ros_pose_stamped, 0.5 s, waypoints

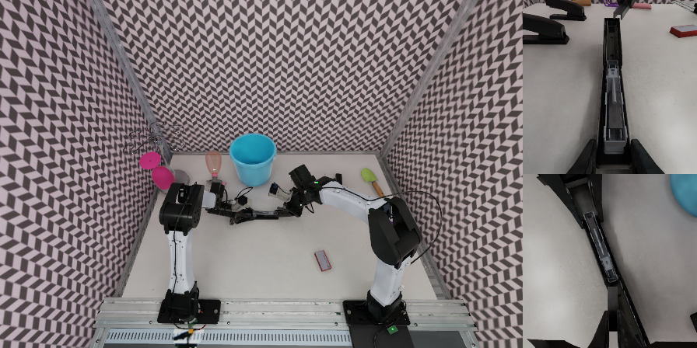R 351 -25 95, 19 45 -87, 94 -34 2, 9. L 365 112 13, 0 -93 -38, -100 0 2, 31. Camera -120 53 885, 64 2 -77, 1 -100 -2
right_pose: {position: {x: 0.3507, y: -0.0250, z: 0.0949}, orientation: {x: -0.792, y: -0.557, z: -0.213, w: 0.134}}
right_gripper: {position: 0.0088}
left_pose: {position: {x: 0.3655, y: 0.1122, z: 0.0128}, orientation: {x: 0.591, y: -0.583, z: 0.390, w: 0.398}}
left_gripper: {position: 0.0313}

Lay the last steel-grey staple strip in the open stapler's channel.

right_pose: {position: {x: 0.3623, y: 0.0158, z: 0.0869}, orientation: {x: -0.690, y: -0.676, z: -0.183, w: 0.184}}
right_gripper: {position: 0.0031}
left_pose: {position: {x: 0.3655, y: 0.1122, z: 0.0129}, orientation: {x: 0.591, y: -0.584, z: 0.389, w: 0.398}}
left_gripper: {position: 0.0188}
